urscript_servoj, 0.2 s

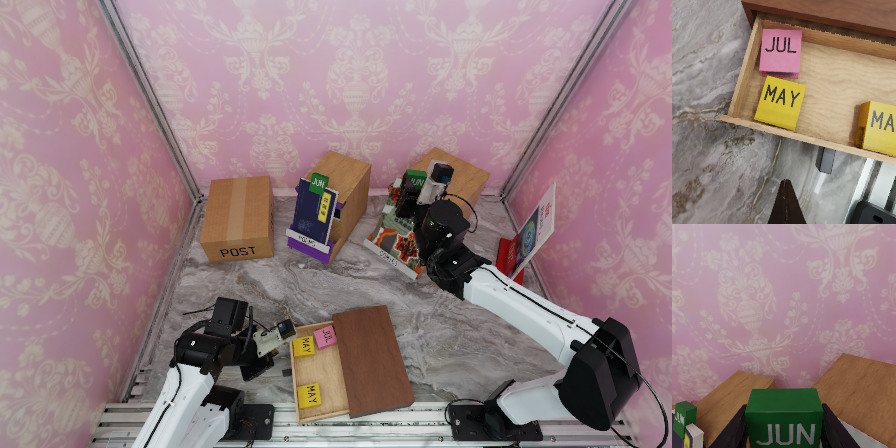R joints 35 83 65 22 34 8, 425 -120 378, 100 3 6, 4 -98 -18, 46. L joints -11 39 30 -61 23 51, 130 210 91, 24 -45 -86, -91 -42 -4, 0. Camera -122 61 885, 63 0 -77, 0 -100 0
servoj([0.6185, 1.4513, 1.1360, 0.3917, 0.5861, 0.1479]) # right
rq_move(127) # right
servoj([-0.1870, 0.6843, 0.5250, -1.0572, 0.4088, 0.8902]) # left
rq_move(255) # left

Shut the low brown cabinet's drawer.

servoj([0.6214, 1.5905, 1.3051, 0.3111, 0.8321, 0.0979]) # right
rq_move(255) # right
servoj([-0.1788, 0.6745, 0.5220, -1.0864, 0.4110, 0.8813]) # left
